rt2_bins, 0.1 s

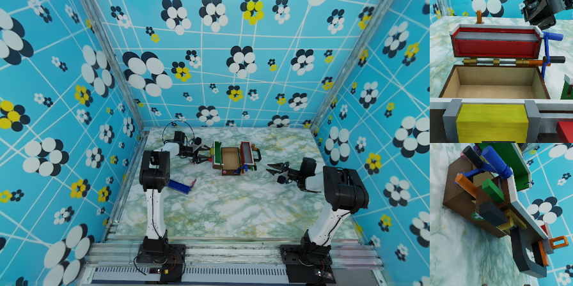R 376 -205 93, 44 89 -14, 53 -12 84, 25. L 456 112 109, 2 -98 -21, -100 -2 0, 61. Camera -118 69 883, 64 1 -77, 1 -100 -1

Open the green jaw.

0 128 128 128 128 128 128 182 128 129 128 123 128 127 89
